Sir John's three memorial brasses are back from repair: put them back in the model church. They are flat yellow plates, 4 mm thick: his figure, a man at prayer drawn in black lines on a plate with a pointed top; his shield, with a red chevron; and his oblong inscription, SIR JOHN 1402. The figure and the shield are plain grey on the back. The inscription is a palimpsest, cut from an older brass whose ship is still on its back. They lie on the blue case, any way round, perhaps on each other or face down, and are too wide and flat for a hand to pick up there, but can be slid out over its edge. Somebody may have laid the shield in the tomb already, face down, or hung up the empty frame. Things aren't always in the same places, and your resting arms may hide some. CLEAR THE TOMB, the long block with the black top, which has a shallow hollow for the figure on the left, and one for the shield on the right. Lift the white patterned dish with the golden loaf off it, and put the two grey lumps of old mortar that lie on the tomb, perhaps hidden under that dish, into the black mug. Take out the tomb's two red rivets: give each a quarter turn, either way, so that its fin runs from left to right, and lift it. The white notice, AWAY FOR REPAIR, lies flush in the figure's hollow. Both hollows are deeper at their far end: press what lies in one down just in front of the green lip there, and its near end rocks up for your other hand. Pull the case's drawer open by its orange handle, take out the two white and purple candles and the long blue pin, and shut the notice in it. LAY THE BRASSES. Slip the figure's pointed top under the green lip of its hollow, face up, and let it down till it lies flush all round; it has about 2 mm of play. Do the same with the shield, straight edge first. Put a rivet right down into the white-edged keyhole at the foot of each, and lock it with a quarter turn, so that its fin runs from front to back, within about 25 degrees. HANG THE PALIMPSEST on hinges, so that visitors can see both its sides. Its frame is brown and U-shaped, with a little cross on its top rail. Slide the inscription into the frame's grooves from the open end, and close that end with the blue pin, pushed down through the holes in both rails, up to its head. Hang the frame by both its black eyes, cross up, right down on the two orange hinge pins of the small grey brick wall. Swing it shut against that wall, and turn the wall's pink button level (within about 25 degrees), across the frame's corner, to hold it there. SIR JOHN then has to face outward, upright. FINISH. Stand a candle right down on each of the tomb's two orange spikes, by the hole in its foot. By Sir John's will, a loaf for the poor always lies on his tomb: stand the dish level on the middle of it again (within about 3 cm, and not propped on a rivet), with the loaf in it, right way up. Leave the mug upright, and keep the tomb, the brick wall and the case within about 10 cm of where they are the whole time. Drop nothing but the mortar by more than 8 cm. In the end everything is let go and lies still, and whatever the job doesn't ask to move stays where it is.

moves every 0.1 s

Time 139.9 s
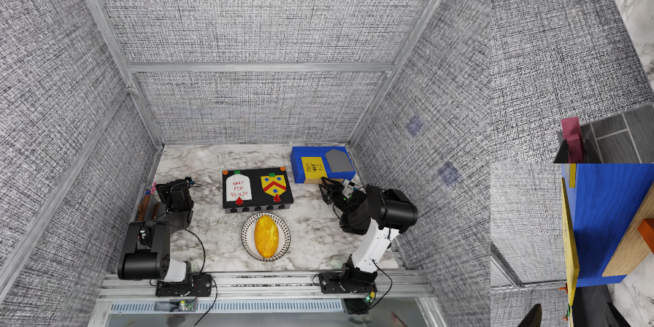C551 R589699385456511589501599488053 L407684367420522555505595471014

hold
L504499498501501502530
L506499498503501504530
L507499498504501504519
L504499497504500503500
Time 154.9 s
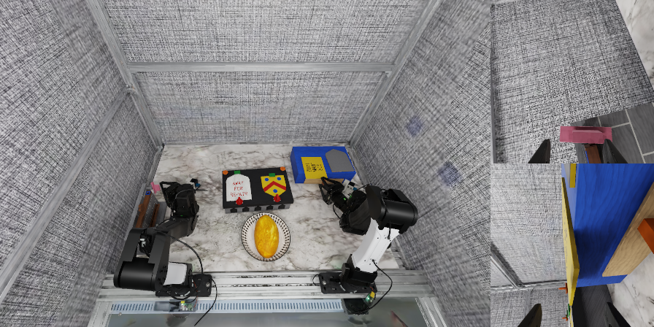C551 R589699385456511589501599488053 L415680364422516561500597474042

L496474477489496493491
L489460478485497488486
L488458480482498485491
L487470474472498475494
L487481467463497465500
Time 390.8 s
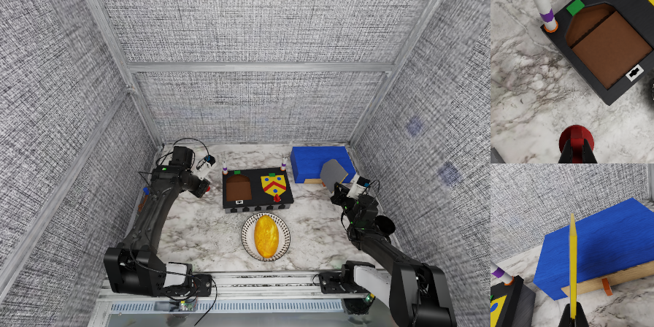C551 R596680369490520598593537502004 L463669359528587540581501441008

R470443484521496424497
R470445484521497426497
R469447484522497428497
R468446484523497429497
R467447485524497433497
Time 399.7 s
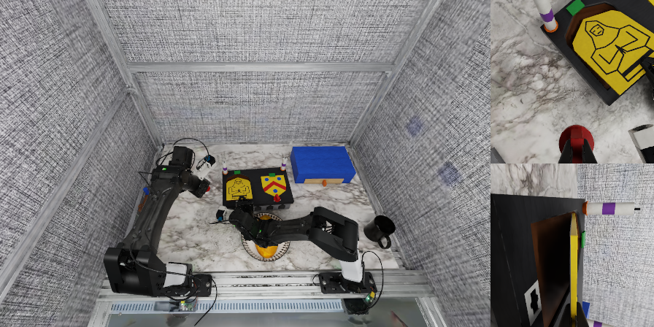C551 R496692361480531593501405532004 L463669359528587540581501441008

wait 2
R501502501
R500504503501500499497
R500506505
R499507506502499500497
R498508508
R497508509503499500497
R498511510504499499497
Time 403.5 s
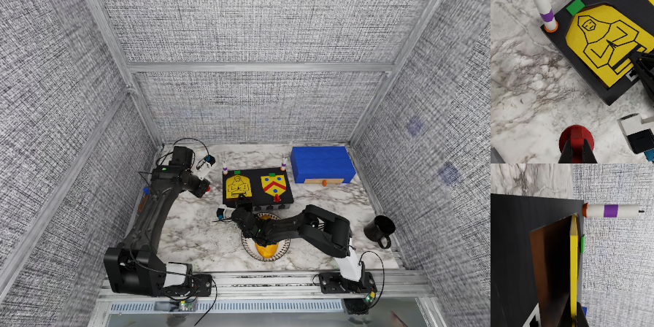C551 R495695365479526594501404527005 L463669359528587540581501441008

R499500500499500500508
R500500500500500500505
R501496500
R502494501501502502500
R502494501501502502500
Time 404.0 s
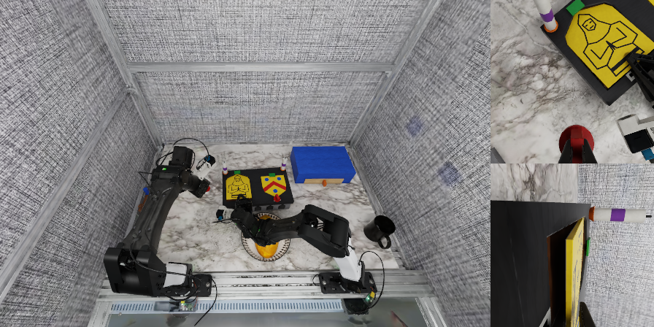C551 R494697365478528593499404529012 L463669359528587540581501441008

R502494501501502502500
R501494501
R501494501
R501495501
R501496500
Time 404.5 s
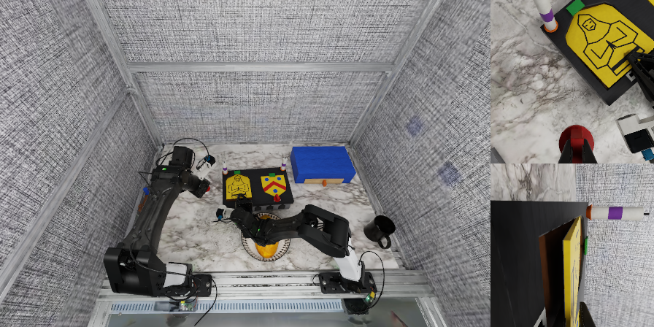C551 R494696365479527594500404528012 L463669359528587540581501441008

R501497500
R501497500
R500497499
R500497500
R500497500
R500497500
R500497500
R500497500
R500497500
R500498499
R500498500
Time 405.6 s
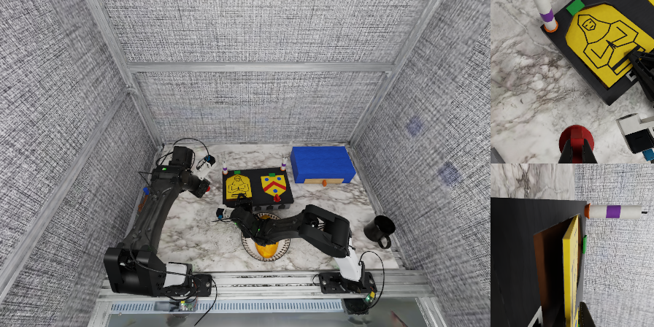C551 R495695365480527594501404528012 L463669359528587540581501441008

hold
hold
R500501494499500500500
R501500489497500500500
R501500485496500500500
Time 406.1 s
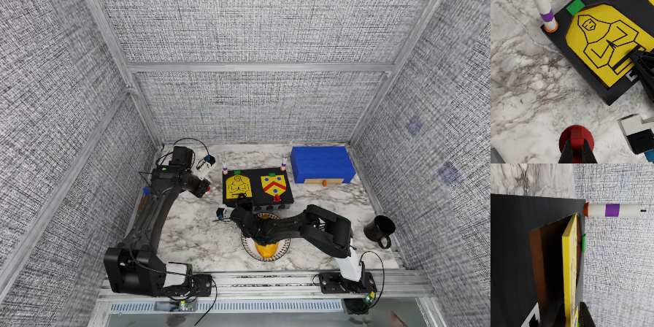C551 R495694365480528594502404529012 L463669359528587540581501441008

R502500483495500499500
R502502479495499498500
R503504479495499498500
R504505483496500498500
R506503481497501497500
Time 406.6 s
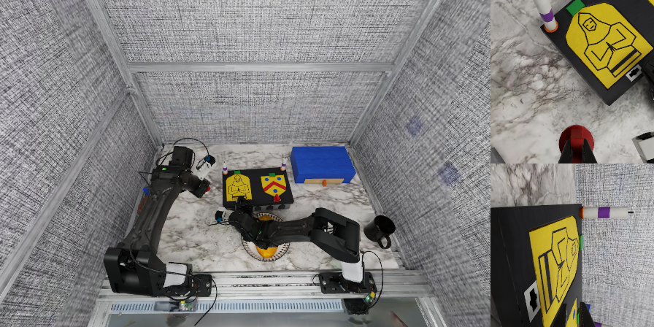C551 R495691359478531593503406533012 L463669359528587540581501441008

R507502478497501496500
R506503481498500496500
R506505487499500497500
R507510494499501496500
R506513497499501496500
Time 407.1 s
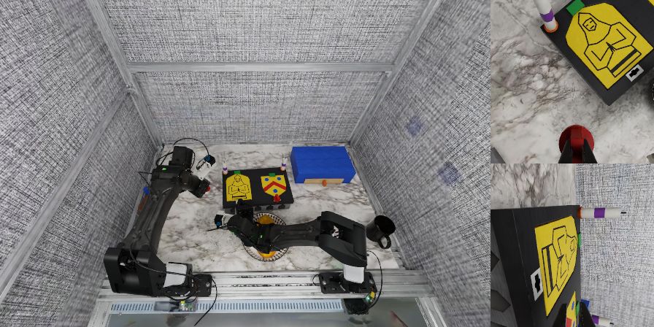C551 R495688354478532592503406533012 L463669359528587540581501441008

R505512497499501496500
R504512497499500496500
R504511498499500497500
R503509499499500497500
R501506499
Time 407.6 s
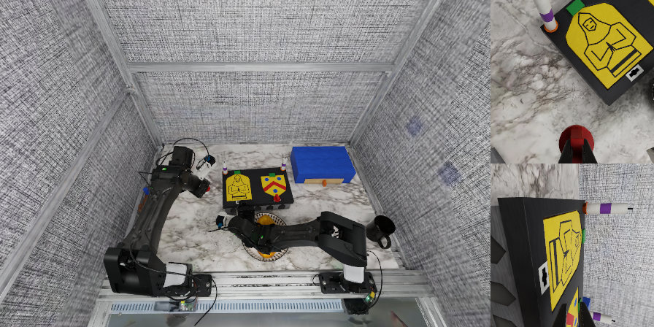C551 R496690354479533592501406534012 L463669359528587540581501441008

R499504500
R499504500
R499503500
R499503500
R499503500
R499503501
hold
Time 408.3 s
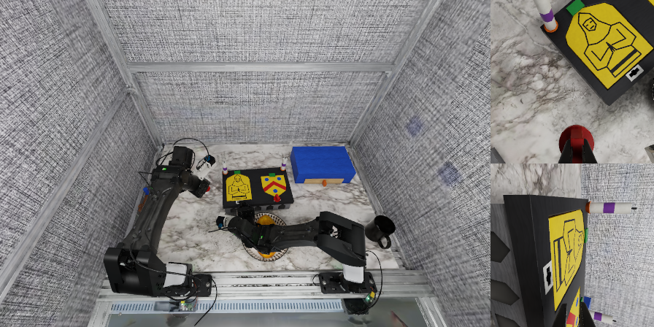C551 R497691354480533592500406534012 L463669359528587540581501441008

hold
R499498500
R499498500
R499498500
R499498500
R499498500
R499498500
R499498500
R499498500
R511488501490502515516
R523478502479504529516
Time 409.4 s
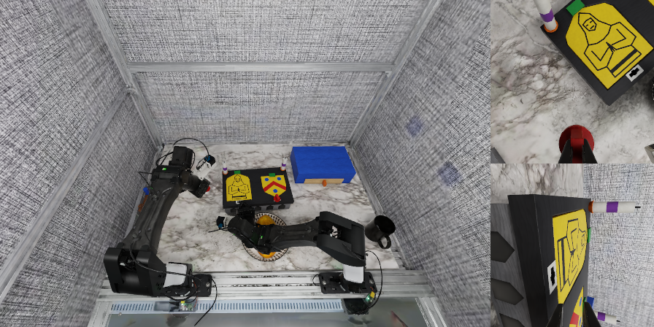C551 R497691353479536591504408538022 L463669359528587540581501441008

R532473498470507540512
R540473495465510546500
R540492487461513544500
R540511479457513541500
R540522473454516538500 L515507501500511501492
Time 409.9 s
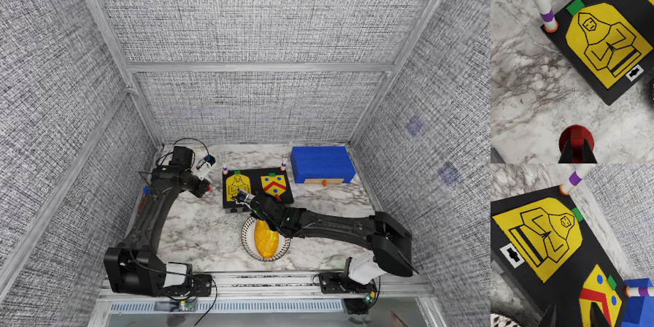C551 R512680355468555577556445562029 L463669359528587540581501441008

R541523469453518537500 L530515501499523502492
R540522464453521537500 L543522502499533502492
R539522460453523536500 L549525502499538501492
R539527455452526534500 L549523502501540499492
R537529452452527532500 L550520502503541498492
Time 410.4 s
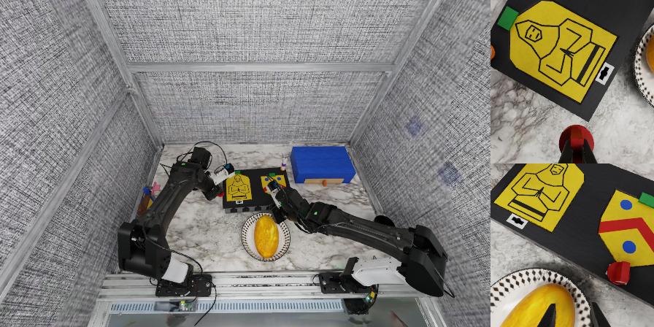C551 R530686346459574554585510551029 L478680358538590522552499415008

R536532447452529530500 L552518501504541496492
R535534444452530529500 L553517500505541495492
R533537440454531527500 L543515500504533495492
R531540439456531526500 L532514500504526495492
R526544440461528523500 L518512501503516496492
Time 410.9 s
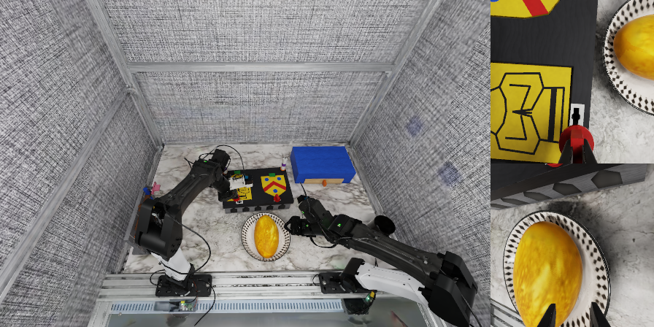C551 R545700327451582531585552497029 L494688357545589506514500401008

R522547444466526521500 L511512501502509496492
R512532461477517515500 L508509500501506497492
R502515480487510510500 L506508497499504498492
R494499494495504507500 L505506496498503498492
R495499497497501505500 L505506495498503498492
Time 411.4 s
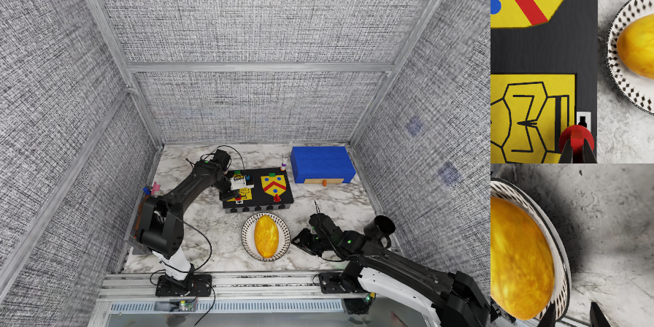C551 R551709316446581523574559468029 L495689359547588508510504401008

R497500496498499503500 L505506495498503498492
R497501496499498503500 L505506494497503498492
R498501496 L504505495497502499492
R500502497 L502503496
R501502498 L501501497
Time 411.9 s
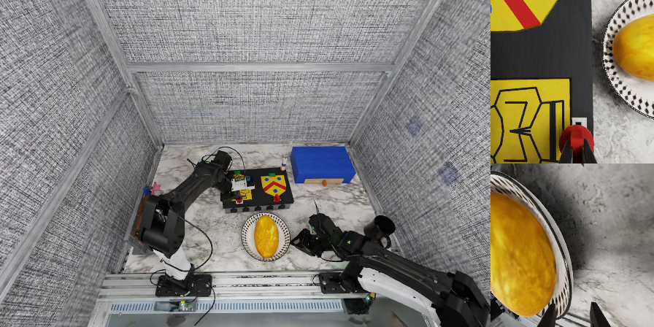C551 R550709315444580521573560467029 L496691358548587505507502400008

R501502499 L500500498
hold
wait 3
L499502498
L499503497
L499503498
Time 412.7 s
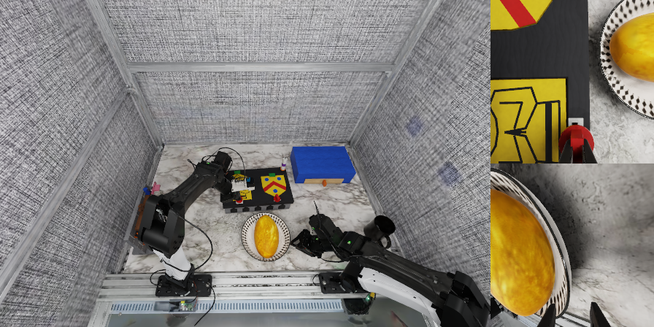C551 R550710314444580521573560468029 L496692357548588504507500400008

hold
L500499502
L500499502
L500499502
L500499502
L500498502
L500498502
L500498502
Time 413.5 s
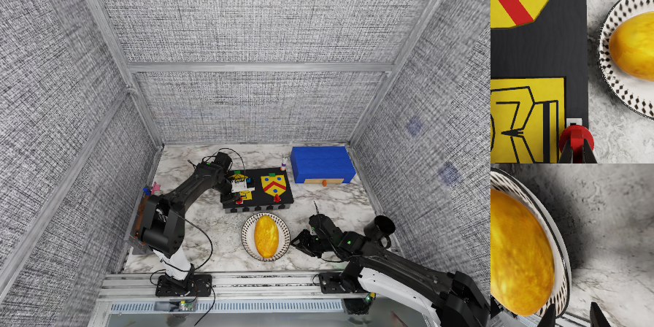C551 R550710314444580521574560468029 L496692357548588504507500400008

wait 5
L499500501499500500492
L500502501
L500503501498500501492
L500505501
L500506501
L500508502497500501492
L500509502497500501492
L500511502
L500511501498500501492
L500512500499500500492
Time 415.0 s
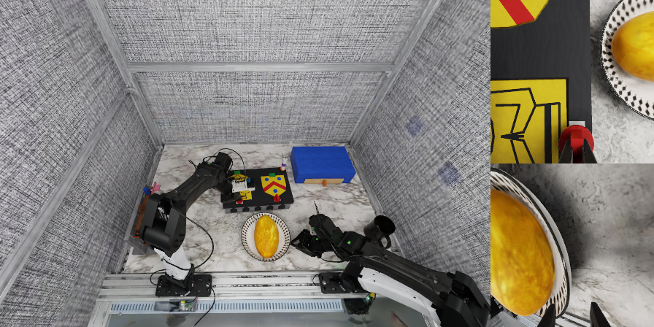C551 R550710314444580521574560468029 L496693357548588504507500400008

L500514500501500500492
L500514500
L500510500
L500505500
L500505500
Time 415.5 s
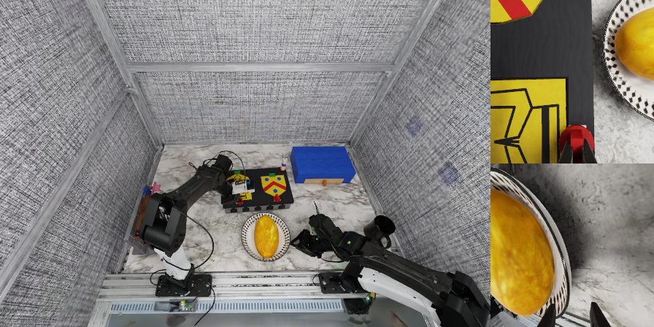C551 R550710314444580521574560468029 L496696357549587505507501400008

L500505500
L500505500
L500505500
L500505500
L500505500
L500500500
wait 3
L499501506500483500492
L498501511500467499492
L497501511501458500492
L496501510501456500492
L495501510500456500492
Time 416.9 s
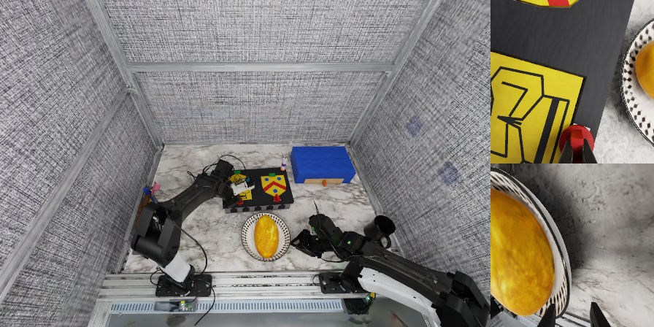C551 R550710314444580521574560468029 L496696358545587520541500409008

L494502509500455500492
L493502508500455500492
L492502507500455500492
L491502506500455500492
L490503505499455500492
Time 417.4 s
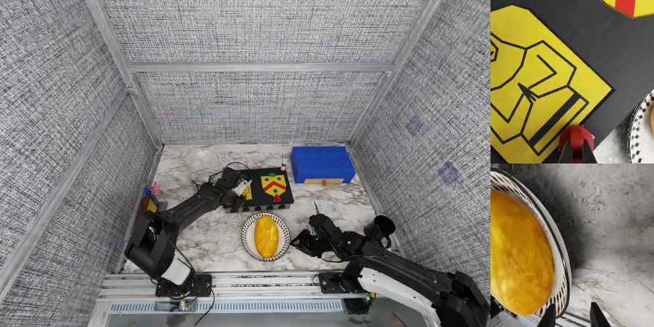C551 R550710314444580521574560468029 L496696360530587538579500438008

L489503504500455500492
L488503502500455500492
L488504501500455500492
L488504500499456501492
L493503501499461501492
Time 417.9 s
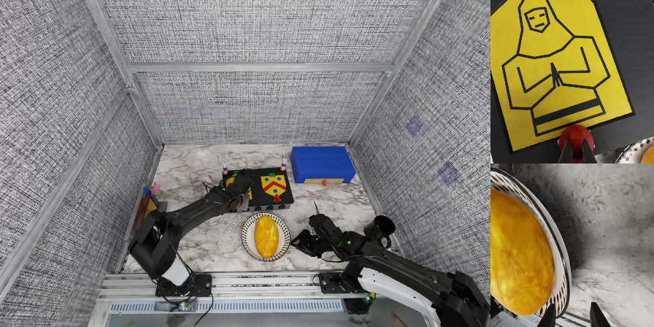C551 R550710314444580521574560468029 L494696360510587549598499482008

L498502502498467501492
L498502502499477501492
L498502501499485501492
L498502501500491500492
L498502501500495501492
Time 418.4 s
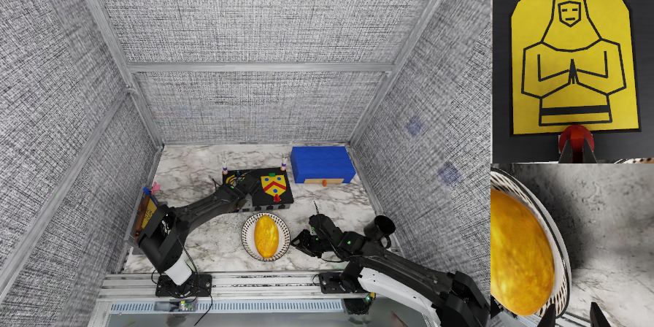C551 R550710314444580521574560468029 L494696360499587549600499504008

L498502501500497501492
L498502501
L498502501
L499502501
L499502501
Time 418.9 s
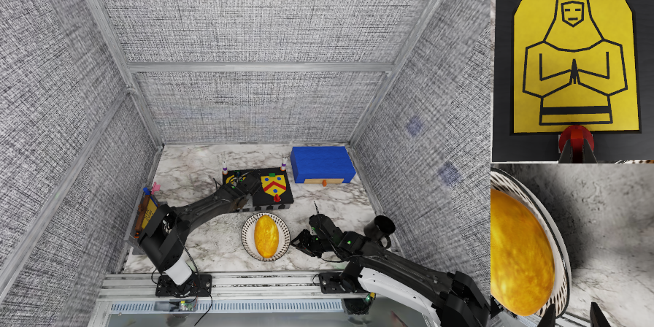C551 R550710314444580521574560468029 L493696360498587549600499506008

L499502501
L499502501
L499502501
R494506502 L499502501500500501520
R489510504 L499502501500500501520
R485512506 L499501501500500501517
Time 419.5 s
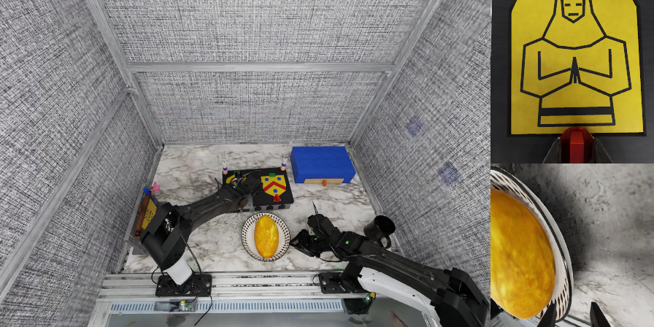C551 R548711315444580520574559468029 L494697360496588548600501507026

R486512506 L499497501
R487507507 L498497501
R489504508502501502500 L499497501
R490503507502501502500 L499497501
R492505506 L499497500
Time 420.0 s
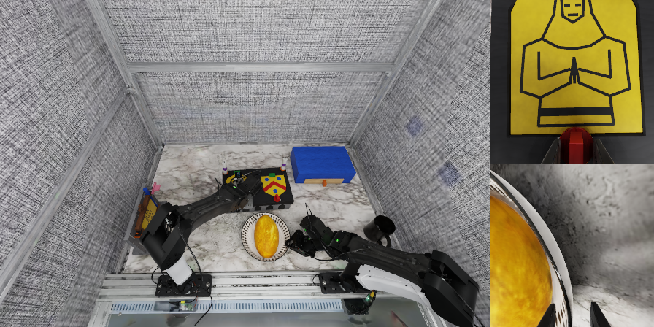C551 R545716316445581519574558467029 L494697360496588548600500507027

R492505505 L499497500
R493506504 L499497500
R494505503 L499497500
R496503502 L499497500
R498501502 L499497500
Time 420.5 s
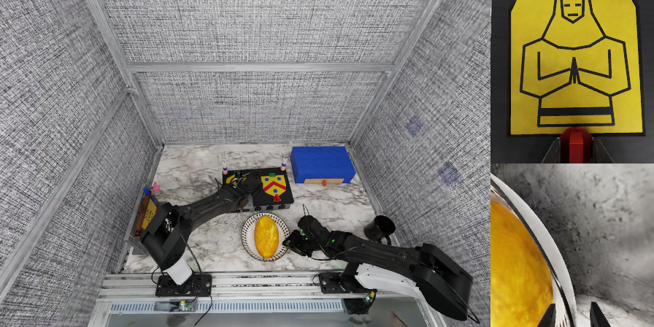C551 R543717317444581520574559468029 L494697360496588548600500507027

R499500502 L500497500
R499501501 L499497500
L499498500
L499498500
hold
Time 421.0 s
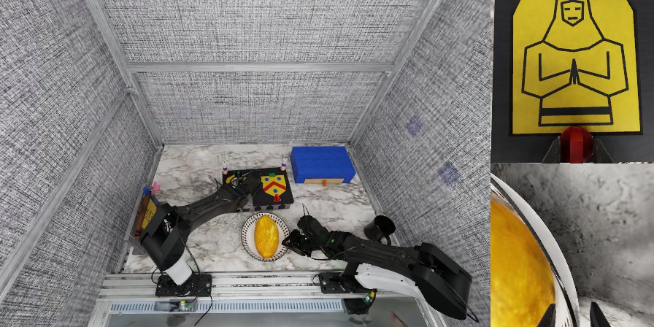C551 R543717317444580520574559468029 L494696360497587549600500506027

hold
hold
R501501499500500500471 L500489494
R500501499500500500471 L501477489
R500500500500500500488 L501466485
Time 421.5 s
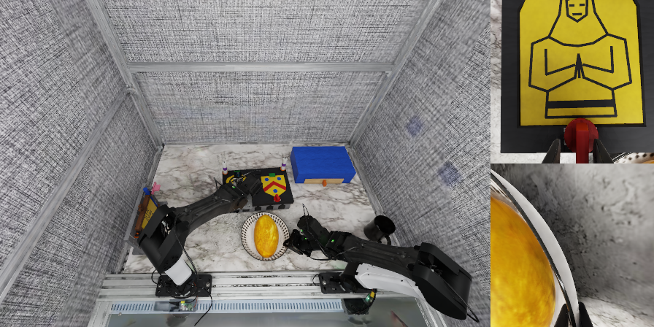C551 R542717317443580521573560468009 L493694358496588548600502506027

R502501499499500499492 L504458484
R502501499499500499492 L501470488
R502501499499501499492 L498486492
R502501499 L481495497496505499500
R502501499 L467494500494514497500
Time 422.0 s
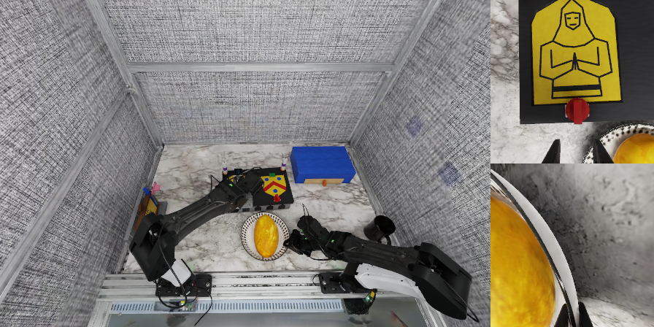C551 R542717317443580521573560469009 L491684355498587549600501503027

R502501499 L452489500496523494500
R502501499 L449485499499530492500
R502501499 L452484495506536493500
R502501499 L454484494512539493500
R502501499 L454482492519534496500
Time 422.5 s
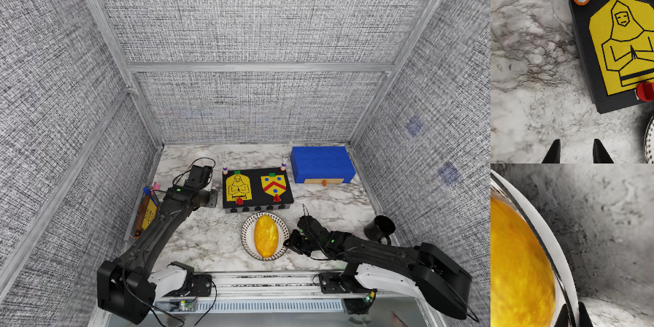C551 R542717317443580521573560468009 L462678353514585551598496481027

R502501499 L455478493524529498500
R502502499 L480482497520524499500
R501501499 L501487503514520499500
R501502499 L517494507507517498500
L515498508504511496500
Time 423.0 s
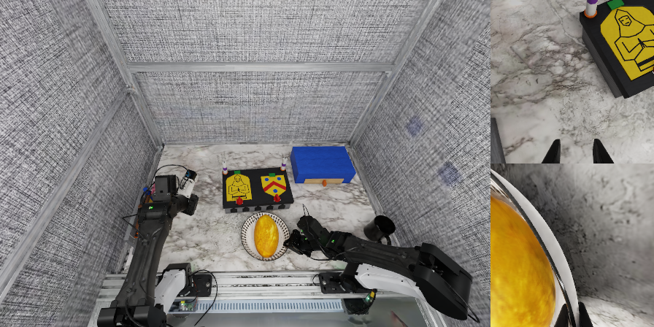C551 R542717317444580521573560468009 L451673349521576561593503465027

L512498507503507496500
L510498507503506496500
L508499506502504496500
L506498504501503497500
L503499502
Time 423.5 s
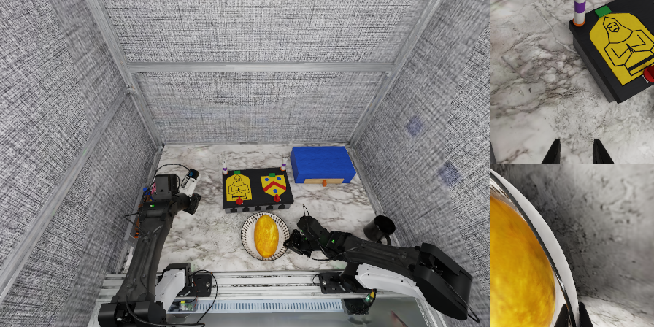C551 R542717317444580521573560468009 L454673351527574561591501459027

hold
hold
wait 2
R501493499501500504492
R501486498503500508492
R501480496504499511492
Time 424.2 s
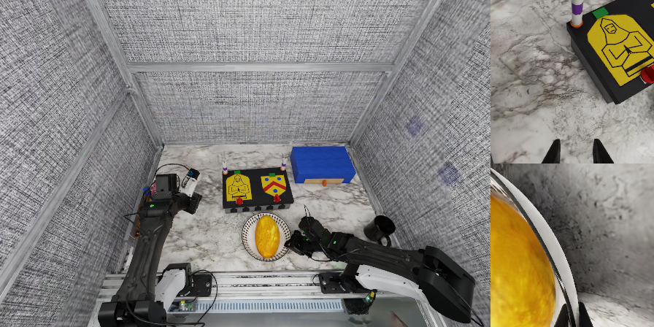C551 R544717316443579522573561468009 L454673351528574561591500458027

R497474496506498514492
R492462499506498513493
R489452501505497512493
R486440504505497512493
R481428508507497513493
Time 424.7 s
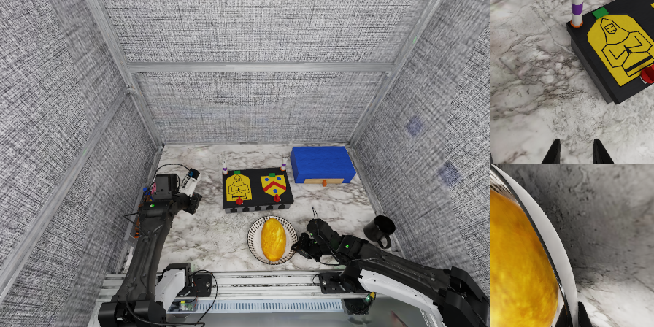C551 R550712312446582520573558463008 L454673351528574561591500458027

R476433511509496516493
R472426514512495518493
R471436515513495519493
R471426516513495519493
R470433517514495520493
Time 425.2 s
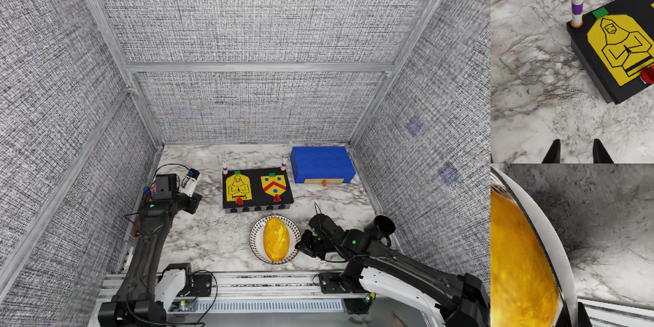C551 R551703311449584518575554461008 L454673351528574561591500458027

R470423517514495521493
R469432517515495521493
R471425515514495521493
R470433515515494521493
R471440515514494521493
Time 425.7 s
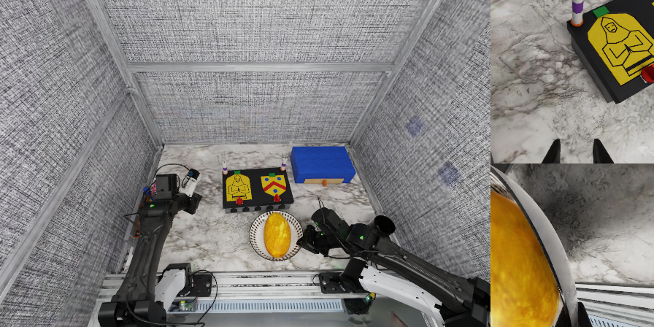C551 R551694311449584518574554461008 L454673351528574561591500459027

R471448515515494521493
R471452514514494520493
R470451515515494521493
R469450516515494521493
R469452516515494521493
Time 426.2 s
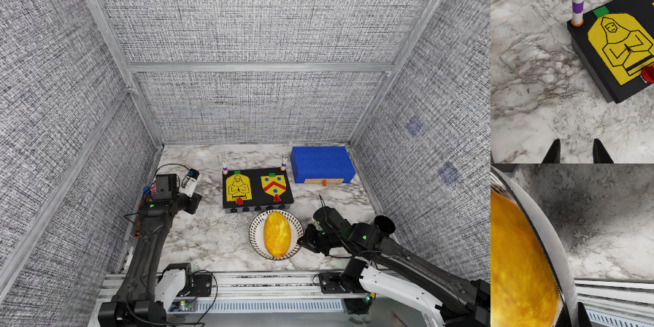C551 R550690311446582519573557462008 L454673351528574561591500459027

R472459516514495518493
R477471515512497515493
R482480514509498511493
R486485513508500508493
R488488511507500507493
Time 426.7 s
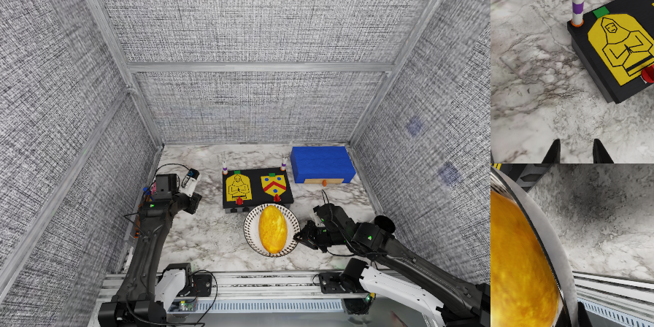C551 R545684313437575521568566468008 L454673351528574561591500459027

R490490510506500506493
R492492508504501505493
R495495506503500503493
R497498503
hold
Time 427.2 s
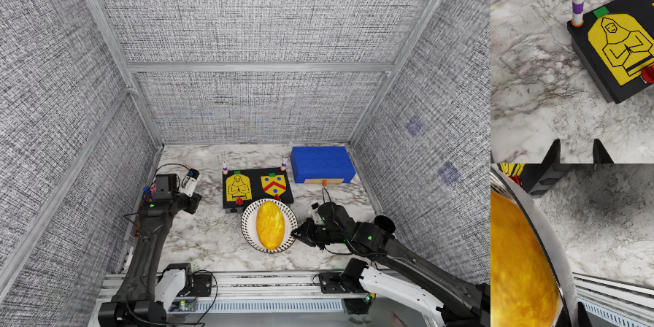C551 R543681315433570524564571472008 L454673351528574561591500459027

hold
R501503500
R501503500
R501503500
R501502499
R501502499
R501502499
R496500513499507499493
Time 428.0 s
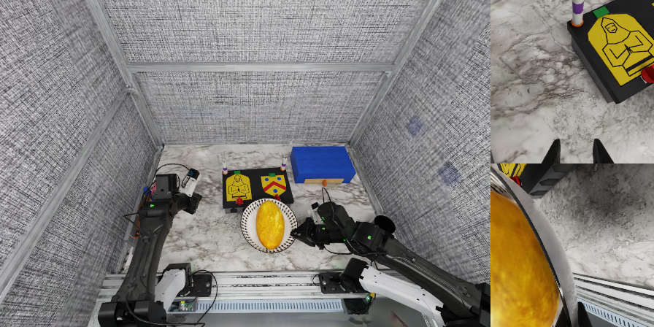C551 R543681315433570524564571471008 L454673351528574561591500459027

R490498528499513499493
R489496530499514499493
R486489539501518500493
R485482544503520502493
R485477540505518504493
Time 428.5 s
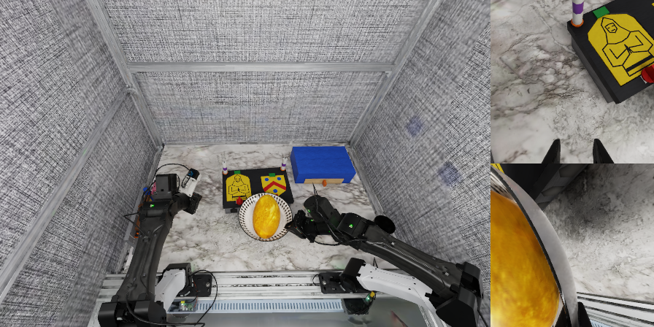C551 R538685324442576530564565458008 L454673351528574561591500459027

R484478544505520504493
R485481546504522503493
R488485541503520502493
R488486544504521502493
R489485546505522503493
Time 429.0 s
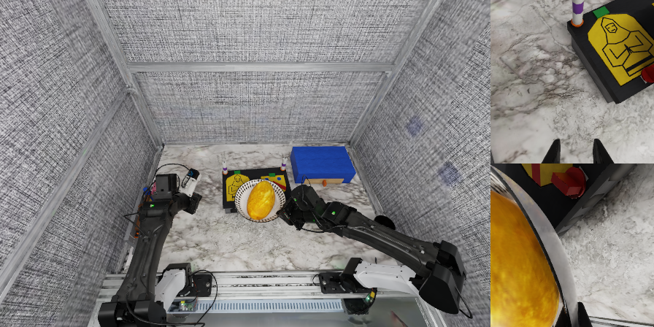C551 R532684337448576540555565447008 L454673351528574561591500459027

R490485541505520503493
R489485545506522503493
R490485546507523503493
R491485543507521502493
R493487541507520502493
